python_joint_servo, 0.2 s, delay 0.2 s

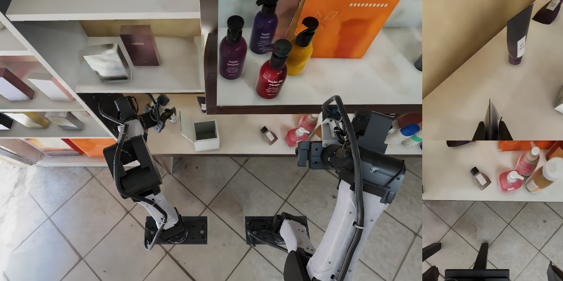R joints -21 64 92 -92 -9 -19, 196 -225 319, 47 0 -88, 1 -100 1, 92. L joints 23 111 67 -16 52 60, 444 226 96, 60 -60 -53, -75 -66 -10, 11. Camera -21 49 920, 38 1 -92, 0 -100 -1
right.servo_j([-0.372, 1.119, 1.605, -1.600, -0.160, -0.336])
right.gripper.move(0.092)
left.servo_j([0.405, 1.945, 1.174, -0.272, 0.911, 1.045])
left.gripper.move(0.011)

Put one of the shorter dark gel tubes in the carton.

left.servo_j([0.414, 1.306, 0.552, 0.445, 0.717, 0.477])
left.gripper.move(0.000)
